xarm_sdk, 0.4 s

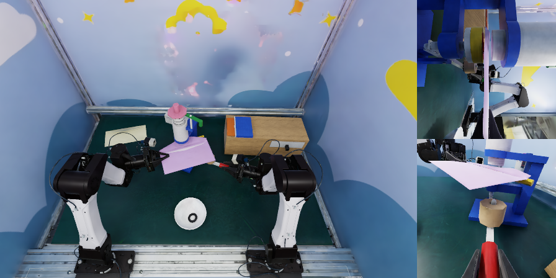R 367 -144 83, 35 93 -12, 94 -34 11, 22. L 374 115 146, 23 -97 -1, -1 -1 100, 2. Camera -131 -47 880, 63 -2 -77, -1 -100 2
right.set_servo_cartesian([366.9, -144.1, 83.4, 138.9, -80.5, 110.9])
right.set_gripper_position(194)
left.set_servo_cartesian([373.7, 114.8, 146.4, 90.6, -0.4, 13.3])
left.set_gripper_position(14)

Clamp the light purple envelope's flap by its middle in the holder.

right.set_servo_cartesian([373.9, -147.5, 40.1, 180.0, -75.8, 66.4])
right.set_gripper_position(179)
left.set_servo_cartesian([373.7, 114.6, 146.4, 90.6, -0.4, 13.3])
left.set_gripper_position(0)
